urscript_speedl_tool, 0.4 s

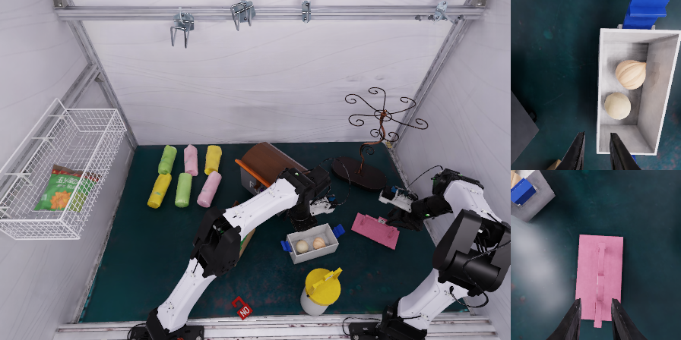R 439 769 452, -44 87 21, 47 2 88, 30. L 149 774 433, 19 98 6, 30 0 -95, 25. Camera 875, 0 76 65, 100 0 0

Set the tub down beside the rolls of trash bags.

speedl(in_tool([0.001, 0.006, -0.004, -0.01, 0.01, -0.02]), a=5) # right
rq_move(171) # right
speedl(in_tool([0.002, 0.000, -0.002, 0.00, 0.01, 0.00]), a=5) # left
rq_move(184) # left
